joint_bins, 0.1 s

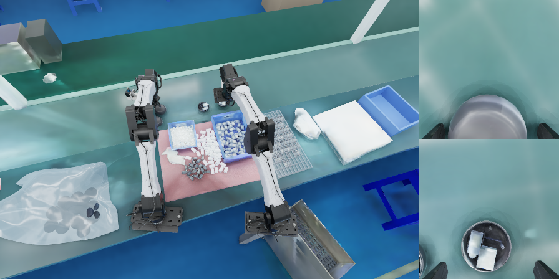R joints 21 153 150 -59 5 8, 580 -19 62, 46 9 -88, 20 -98 0, 79. L joints 10 146 128 -65 -18 -64, 505 372 11, 7 33 -94, 97 -25 -2, 82. Camera -151 32 940, 48 1 -88, 7 -100 2

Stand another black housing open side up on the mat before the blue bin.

128 128 129 127 128 128 211 128 128 128 128 128 128 223
